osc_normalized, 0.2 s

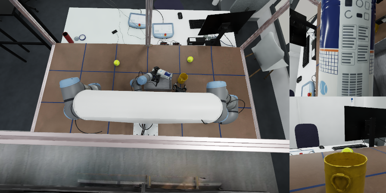R 444 -391 75, 93 -32 -17, -32 -95 -1, 88. L 510 -124 223, 59 -55 -59, -64 13 -76, 72. Camera -176 5 1581, 29 1 -96, 2 -100 0

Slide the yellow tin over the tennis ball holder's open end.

[0.115, -0.035, -0.063, 0.000, 0.000, 0.000, -1.00, 0.000, 0.000, 0.000, 0.000, 0.000, 0.000, 0.27]
